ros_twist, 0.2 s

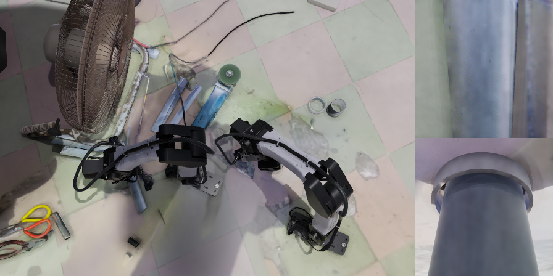R 161 2 89, 22 -39 -90, 90 44 3, 61. L -84 441 39, 12 11 -99, 73 -68 1, 58. Camera -189 85 1258, 26 12 -96, 42 -91 0

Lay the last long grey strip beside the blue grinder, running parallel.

right_twist: {linear: {x: 0.004, y: -0.001, z: -0.024}, angular: {x: -0.05, y: -0.01, z: 0.01}}
right_gripper: {position: 0.055}
left_twist: {linear: {x: 0.000, y: 0.000, z: 0.000}, angular: {x: 0.00, y: 0.00, z: 0.00}}
left_gripper: {position: 0.058}
